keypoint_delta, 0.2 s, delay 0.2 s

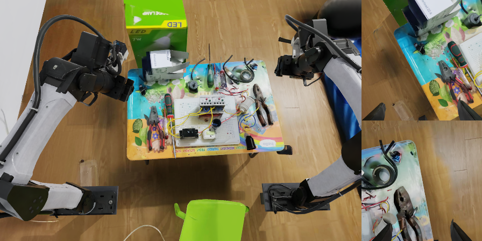R 379 702 436, 4 93 36, 99 1 -11, 64. L -182 630 344, 18 89 41, 92 0 -40, 81. Camera 854, 1 94 34, 100 -1 0

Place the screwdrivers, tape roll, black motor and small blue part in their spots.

R474526546518499506496500497 L545521522501499491519498505
